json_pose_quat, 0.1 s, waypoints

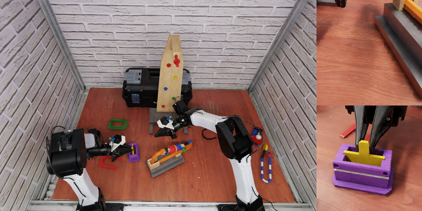R 330 64 93, -34 88 -34, 93 37 3, 0. L 270 200 61, 19 -94 -29, -98 -19 0, 13. Camera -116 65 887, 63 -1 -78, 1 -100 1
{"right": {"position": [0.330, 0.064, 0.093], "rotation": [0.470, -0.450, -0.682, -0.332], "gripper": 0.000}, "left": {"position": [0.270, 0.200, 0.061], "rotation": [0.379, 0.621, -0.509, 0.460], "gripper": 0.013}}

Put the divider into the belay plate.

{"right": {"position": [0.329, 0.064, 0.093], "rotation": [0.466, -0.454, -0.683, -0.333]}, "left": {"rotation": [0.379, 0.621, -0.508, 0.461], "gripper": 0.026}}
